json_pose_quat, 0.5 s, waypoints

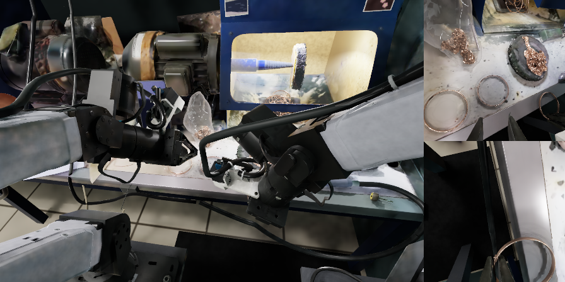R 155 -20 8, 16 24 -96, 97 -24 10, 5. L 226 134 84, 53 -48 -70, -30 -88 37, 24. Camera -77 -1 430, 69 18 -70, 17 -98 -9
{"right": {"position": [0.155, -0.020, 0.008], "rotation": [0.044, -0.773, -0.617, -0.140], "gripper": 0.005}, "left": {"position": [0.226, 0.134, 0.084], "rotation": [0.232, 0.918, -0.088, 0.311], "gripper": 0.024}}

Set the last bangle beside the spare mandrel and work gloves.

{"right": {"position": [0.172, 0.011, 0.046], "rotation": [0.045, -0.724, -0.666, -0.176], "gripper": 0.002}, "left": {"position": [0.235, 0.138, 0.098], "rotation": [0.250, 0.902, -0.142, 0.321]}}
